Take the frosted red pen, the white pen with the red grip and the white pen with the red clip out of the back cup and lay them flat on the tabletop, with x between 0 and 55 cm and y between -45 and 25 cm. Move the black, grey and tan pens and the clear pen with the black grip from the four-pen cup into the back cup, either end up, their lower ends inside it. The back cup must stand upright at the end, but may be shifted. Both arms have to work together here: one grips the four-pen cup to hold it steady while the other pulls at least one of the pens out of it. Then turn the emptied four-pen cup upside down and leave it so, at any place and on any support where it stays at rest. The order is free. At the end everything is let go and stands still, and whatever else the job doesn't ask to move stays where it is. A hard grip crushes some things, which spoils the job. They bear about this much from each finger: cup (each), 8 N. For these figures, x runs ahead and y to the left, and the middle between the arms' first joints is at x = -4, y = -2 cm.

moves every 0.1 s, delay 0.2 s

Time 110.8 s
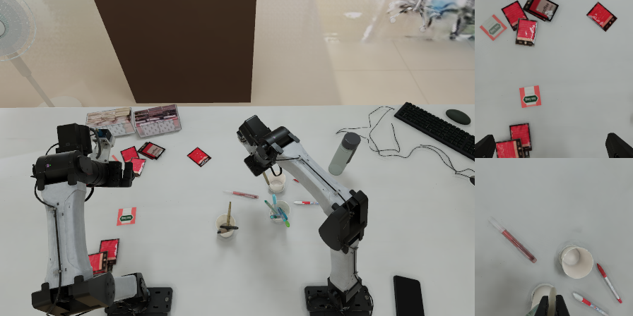C555 R515697376496592539580480557008 L410673349502588547600498499095

R502513519507497497500
R502520510505498498500
R505530505504499499500
R509535502503500499500
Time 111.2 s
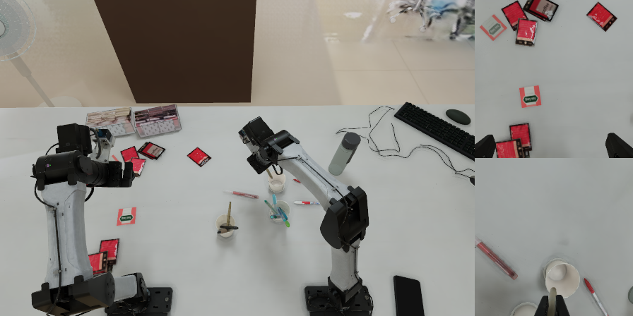C555 R517703383498589545577473558008 L410673349502588547600498499095

R508526504505500500500
R504514507507500502500
R500503507507499502500
R499501507506499502500
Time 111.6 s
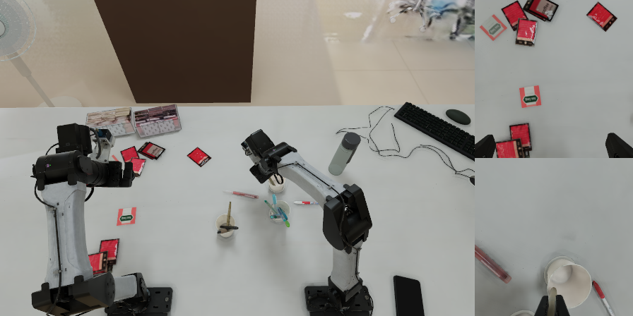C555 R521717382501591542576472559008 L410673349502588547600498499095

R500502506505500502500
R502505504504500501500
R503506503503500501500
R502504503503500501500
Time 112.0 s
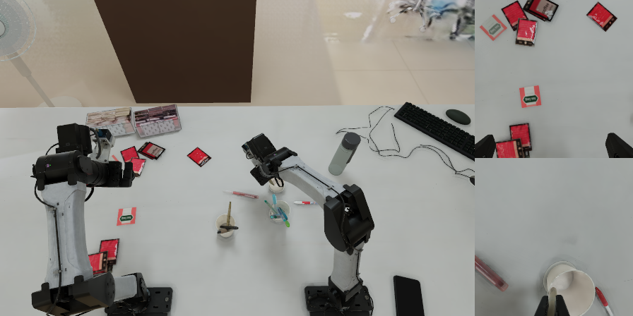C555 R521720382499589545576471558008 L410673349502588547600498499095

R501503502503500501500
R501503502503499501500
R501503501503499501500
hold
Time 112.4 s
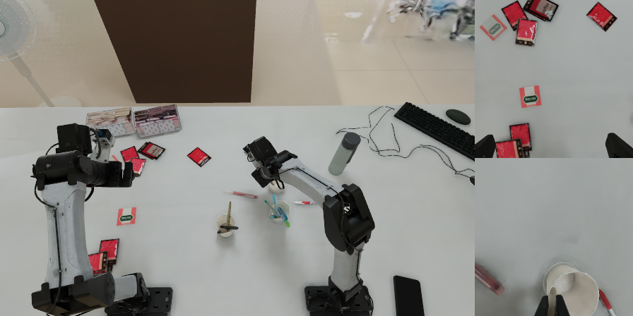C555 R522723382499589545576471558008 L410673349502588547600498499095

R499498502
R498496502
R499496501
R499496501
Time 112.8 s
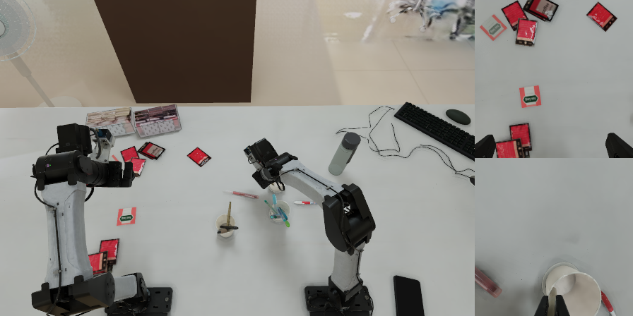C555 R522724382499589546576471558008 L410673349502588547600498499095

R499496501
R499497501
R499498501
hold
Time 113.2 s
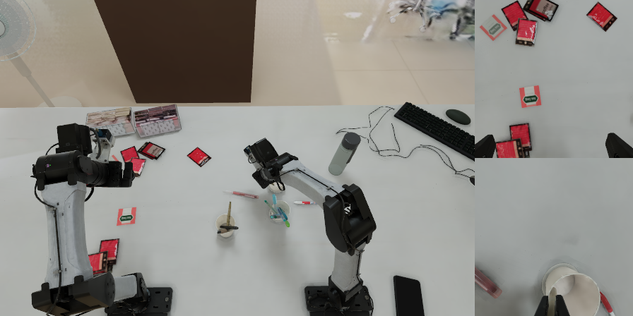C555 R522724383499588547576470558008 L410673349502588547600498499095

hold
hold
R500501499500500500525 L510509499502507497500
R500500499500500500525 L519518498505515494500
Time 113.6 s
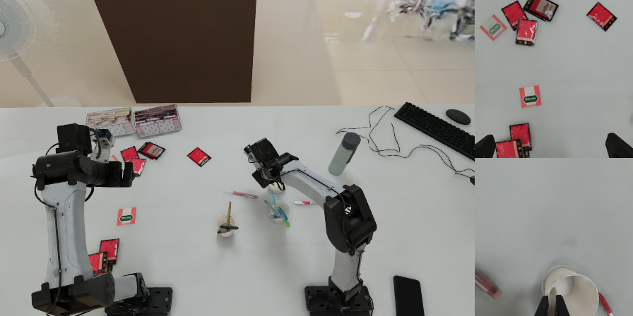C555 R522723383498588548576470558008 L410673349502588547600498499095

R500500499500500500515 L527524497507521491500
L532520499511525490500
R496485497 L533516503514526490500
R493472494 L534516504515527489500
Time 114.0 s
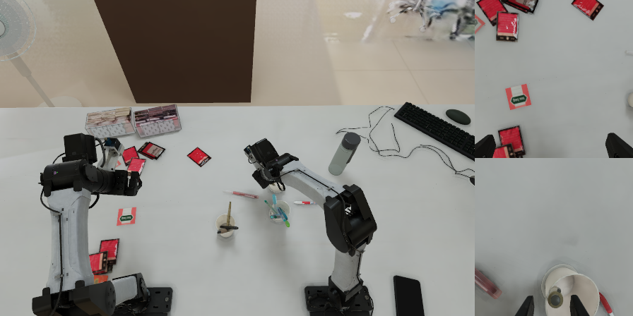C555 R522723383498588548576470558032 L415681346513588545599492487095

R488467482498501504500 L532515504514526490500
R484466472498503508500 L530513504514525490500
R485475466496503509500 L525508505513521492500
R485485461494504511500 L524507503513520492500
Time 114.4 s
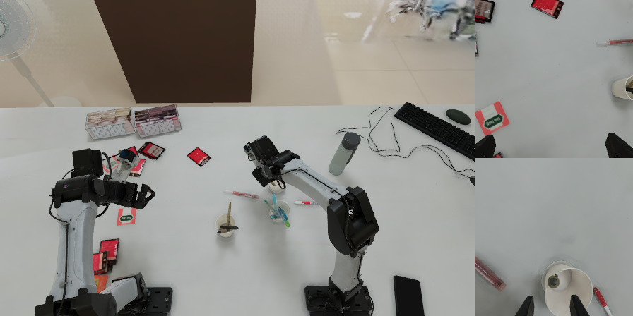C555 R521717381497588548577471558032 L424689345533582547592484464095

R487495457492505511500 L524507502512520492500
R488501456491505511500 L524508500511519491500
R485500455491505512500 L525509500511519491500
R484498455492505513500 L527510499511520491500
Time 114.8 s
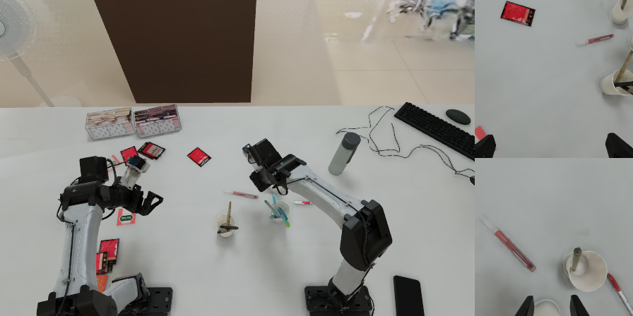C555 R517709370488588546580481557032 L430694345547576545583480448095

R484499457492505513500 L526509499511519491500
R483501456492506514500 L526510499511520491500
R483503457492506514500 L527511499511520490500
R483504459493506514500 L526512499509520490500
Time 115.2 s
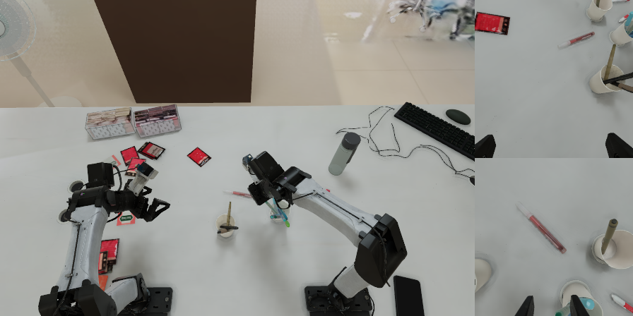C555 R513708356478588542583494556032 L436700345559569542572479434095

R481504461493506514500 L526513498509520490500
R480505461494506515500 L526512498510520490500
R480506464494506515500 L525512496510519490500
R481507463494507515500 L525511496509519489500
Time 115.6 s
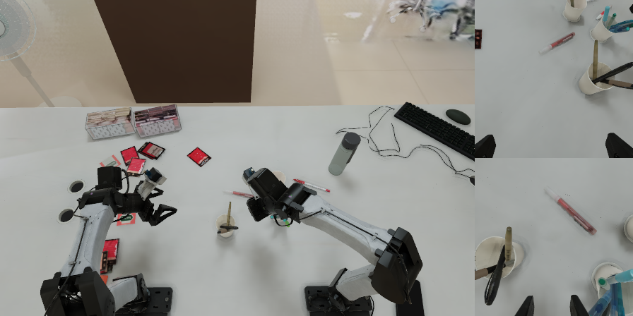C555 R509708342468587537584508553032 L442705344570563535558479421095

R479505463494507515500 L525511496509520489500
R480505465494507515500 L525511496509519489500
R485503479496506511500 L528515494510521488500
R490500493497506507500 L530517493511523487500
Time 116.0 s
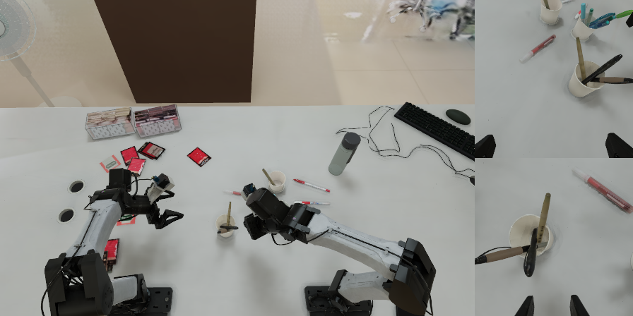C555 R505711328458584533583522551032 L449711344579556525542480411095

R493499501499505504500 L532519492511525486500
R494500501499503502500 L532519492511526485500
R495501501 L523510493509519488500
R496502501 L521506495510517488500
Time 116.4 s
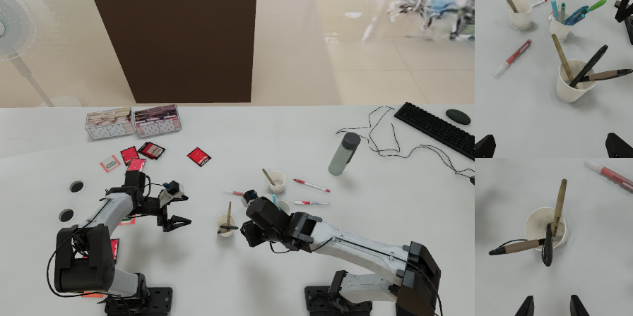C555 R503711325453582532583529547032 L457719343587548509520483403095

R497502501 L520501498511515488500
R498502501 L521503498509516488500
R498503501 L515501496505511490500
R499502501 L512499496504509490500
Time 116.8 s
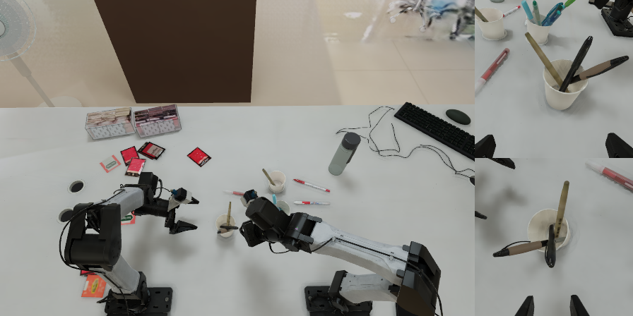C555 R502711324452582532584531546032 L463725341591541497501490400095

L511498495503508491500
R500499501 L512500495501508491500
R500498501 L512500494500508492500
R500498501 L510498494499507492500
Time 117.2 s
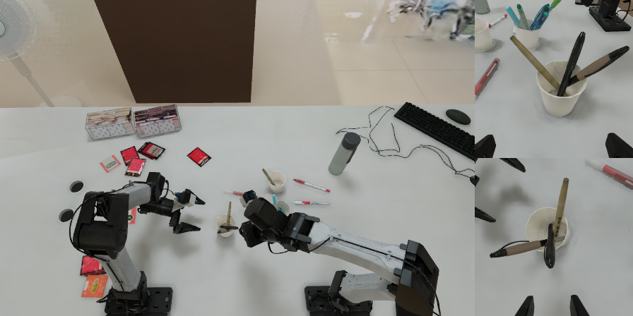C555 R502712324453582532584530545032 L467728341592537490490497401095

L510498494499506493500
R499498501 L509498494498506493500
L508498493497505494500
L506496495496503494500
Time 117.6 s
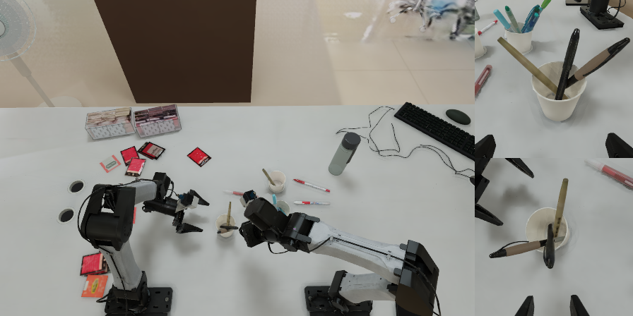C555 R502712325453582532584530545032 L469730341592535484483501402095

L504494494496501495500
L503493495495500495500
L503494495495500496500
L503494495495500496500
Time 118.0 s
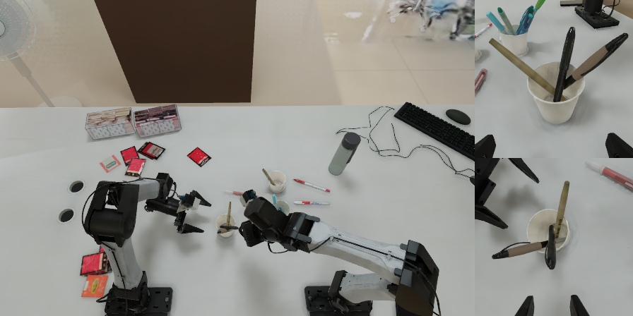C555 R501711325453582533584530545032 L470731341592534481479503402095

L503495496495500496500
L502497497496500498500
L501498499
hold
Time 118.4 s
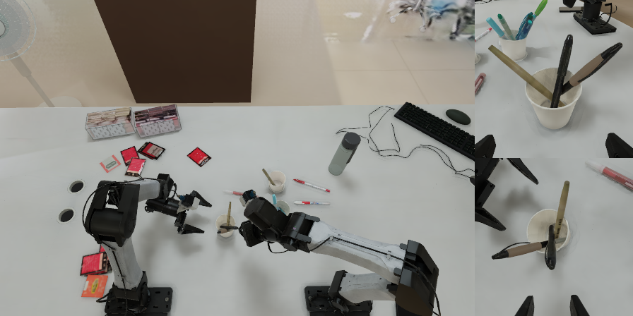C555 R501711325453582533584530545032 L471729340593530480479501402095

hold
hold
hold
hold
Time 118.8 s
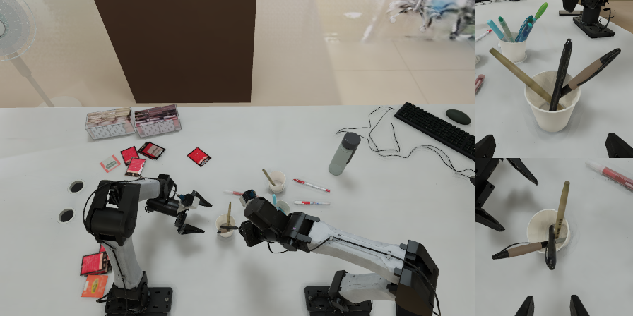C555 R501711325453582533584530545032 L471729340594529480479499402095

R497507503 L513505496
R493513506 L526509492
R492513506 L524509492
R490515507 L522504500503498499500
R489516508501499503500 L520502508505496498500
R491514506 L515500508504496498500
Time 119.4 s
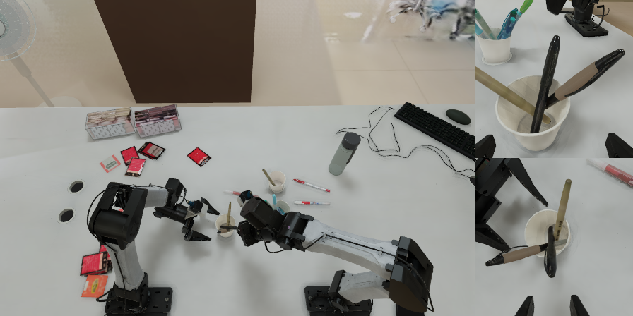C555 R499714326454583532584529545032 L478733334592530475475496403095

R493517506 L516500506504497498500
R493517505 L514498508505497498500
R493518505 L513500506504497498500
R496516502 L510499505504498499500
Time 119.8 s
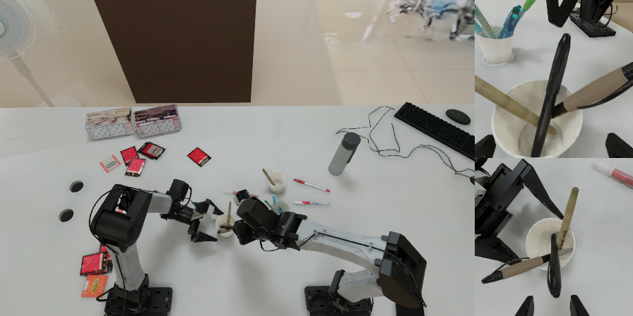C555 R496717328452581533584531545032 L482735335593529477478495403095

R498514501 L508499506504498499500
R498513501 L507500506504497500500
R498515501 L507503503503498500500
R499516501 L507504502503498501500
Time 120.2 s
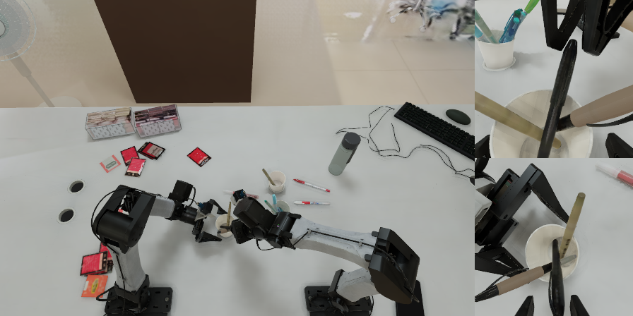C555 R494719330452581534584531545032 L486735335593528478478497403095

R499516501 L507505504503497501500
R500515501 L506506504503497501500
R501513500 L503507504503497502500
R502510499 L501506505503497502500
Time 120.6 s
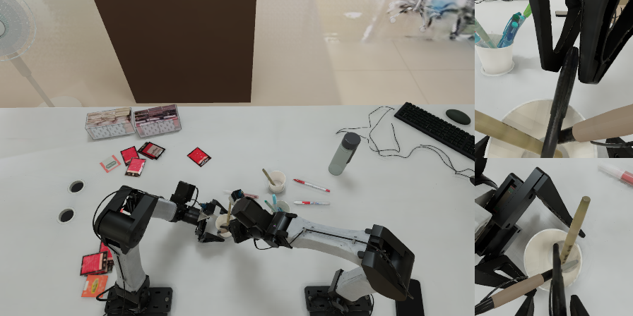C555 R492722331452581534584531545032 L488735334594527477477497403095

R503509498 L500505505503497502500
R503509497 L500505504502497502500
R504509497 L499505504502497502500
R504509497 L499506503502498502500
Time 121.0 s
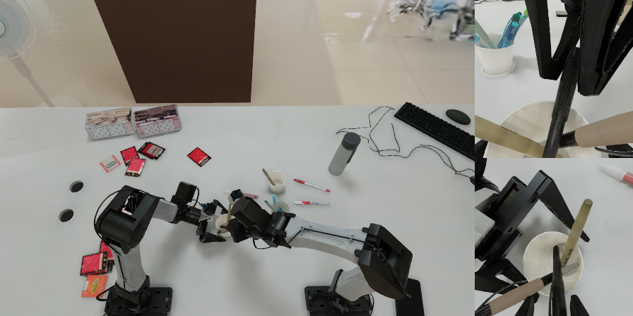C555 R492722331451581534584531545032 L489735334594527478478498403095

R504508497 L499505503502498502500
R502505498 L500503503
R500502499 L500502502
hold
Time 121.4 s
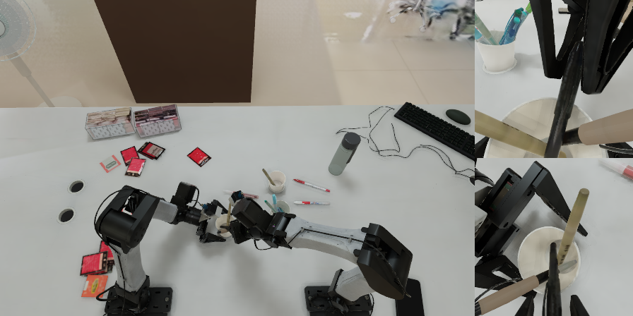C555 R493724331452581533583531546032 L489737335594529480479498402095

hold
hold
hold
L500500499500500500495
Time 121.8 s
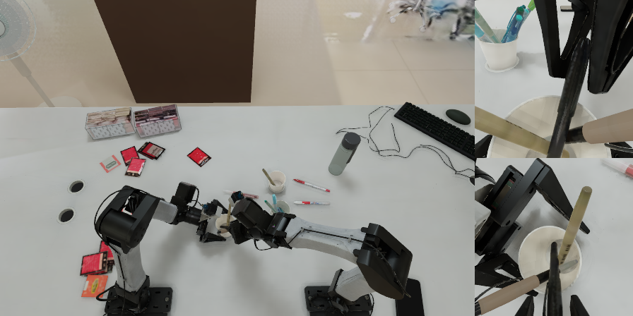C555 R493724331451581532583531546032 L489737336594530481480499402095

L500500499500500500495
L500500499500500500495
L501499500500500500495
L501499500500500499495
L501499500500500499495
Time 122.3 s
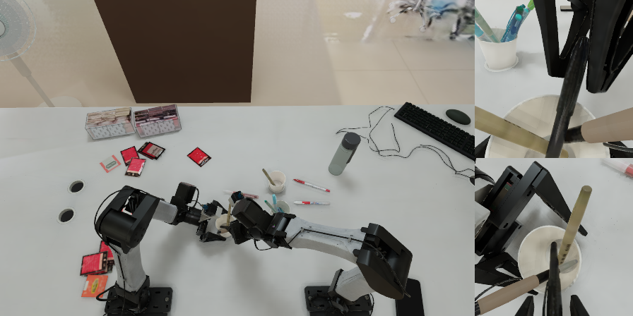C555 R493725331451581532583531546032 L489737335594530481480499402088

L501500500500500500495
L500500499500500500495
L500500500500501500495
L500500500500500500495
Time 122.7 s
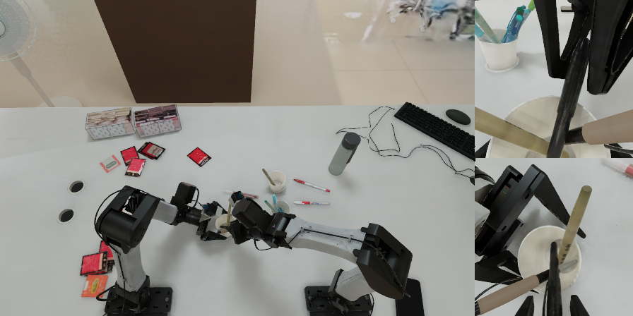C555 R493725331451581532583531546032 L489737335594529481480499402081

L500500500500500500495
L500499500500500500495
L500499500500500500495
L500499500500500500495
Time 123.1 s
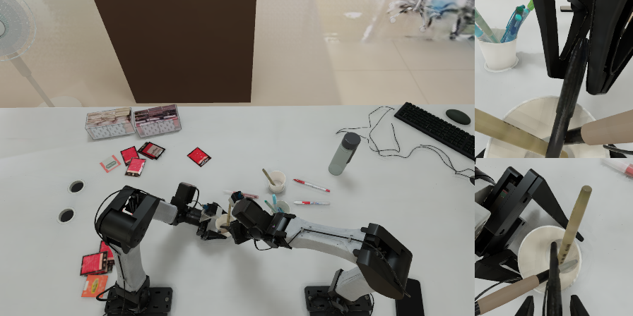C555 R493725331451581532583531546032 L489737335594529481480499402073

L500499500500500500495
L500499500500500500495
L500499500500500500495
L500500500500500500495
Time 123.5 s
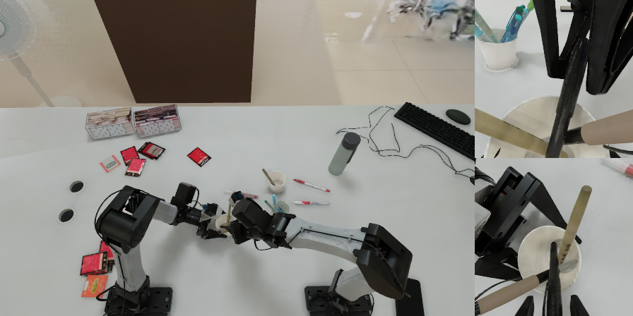C555 R493725331451581532583531546032 L489737335594529481480499402066

hold
hold
hold
R500500500500500500474
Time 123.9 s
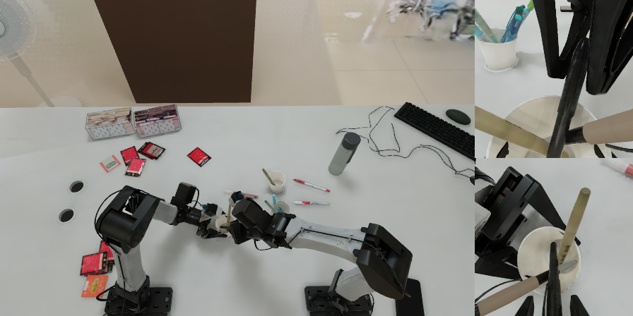C555 R493725331451581532583531546032 L489737335594529481480499402063

R500500500500500500474
R501500500500500500488
hold
hold
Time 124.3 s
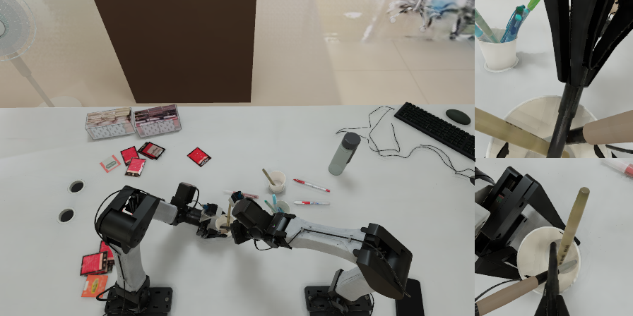C555 R493725331452581532583531546008 L489737335594529481480499402063

hold
R506492496499500499500
R512485492499500498500
R522471485498500497500
R529458479497500496500
R530447478498500497500
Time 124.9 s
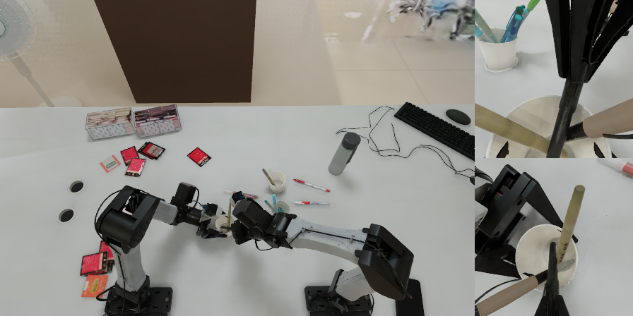C555 R494724330452582532583531546008 L489737335594529481480499402063

R528443479499500498500
R519459485
R512476491
R507490494
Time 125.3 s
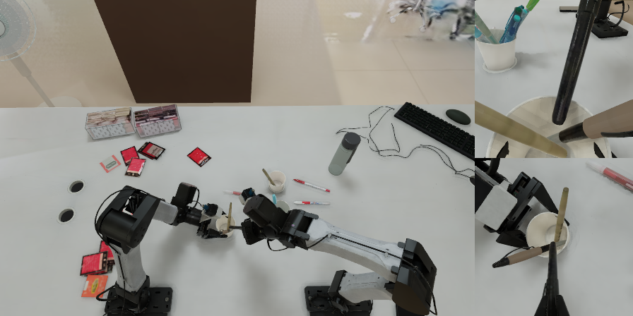C555 R502709325453583531584530546008 L489737335594529480480499402063

R503493496
R500490498
R498489500
R497488500501501503500
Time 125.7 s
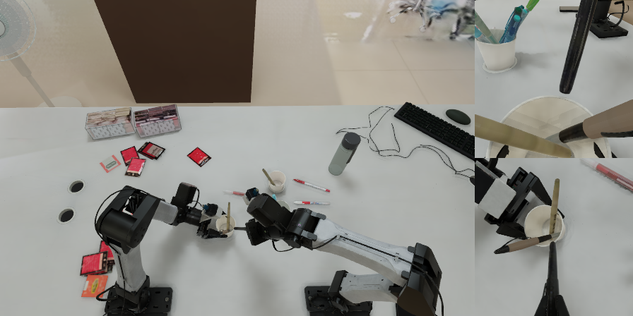C555 R505708324456585530585528545008 L489737335594529480480499402063

R496489500501500503500
R497492500
R499496500
hold
